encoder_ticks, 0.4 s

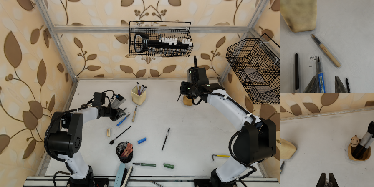R joints 15 94 81 -30 3 18, 452 -192 221, 71 15 -69, 2 -98 -20, 6. L joints -5 99 52 -8 41 29, 379 163 81, 38 -68 -63, -78 -60 18, 27. Camera -141 44 857, 66 1 -75, 1 -100 -1
2217,3116,2967,1703,2079,2251,6,1992,3171,2645,1953,2509,2378,27

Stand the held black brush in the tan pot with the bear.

2178,3160,3037,1639,2311,2312,0,2050,3125,2548,2036,2370,2404,28
